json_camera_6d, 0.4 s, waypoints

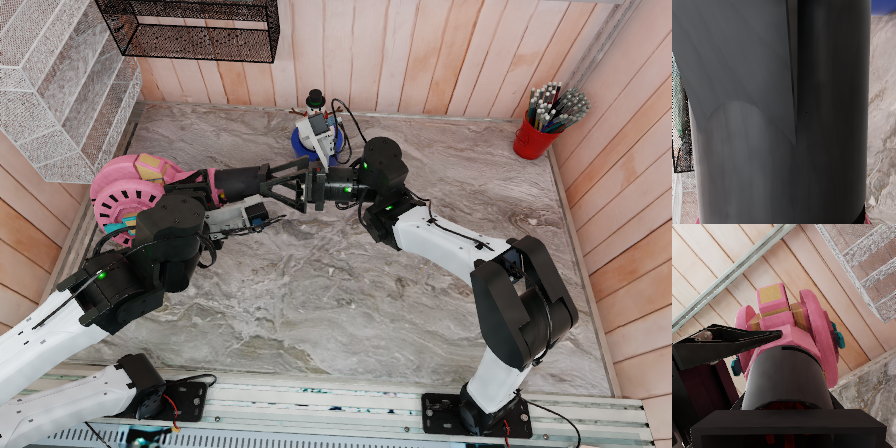R -108 -71 678, -100 -4 -8, -6 -37 93, 73. L -208 -54 673, 4 -64 77, 11 76 64, 60. Camera 853, 2 -50 -86
{"right": {"position": [-0.108, -0.071, 0.678], "rotation": [0.067, -0.929, -0.363, -0.057, -0.367, 0.928], "gripper": 0.073}, "left": {"position": [-0.208, -0.054, 0.673], "rotation": [0.993, -0.058, -0.102, 0.110, 0.764, 0.636], "gripper": 0.060}}

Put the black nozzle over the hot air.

{"right": {"position": [-0.110, -0.068, 0.681], "rotation": [0.046, -0.919, 0.392, 0.047, 0.394, 0.918], "gripper": 0.061}, "left": {"position": [-0.198, -0.055, 0.673], "rotation": [0.993, -0.018, -0.120, 0.091, 0.761, 0.642], "gripper": 0.047}}
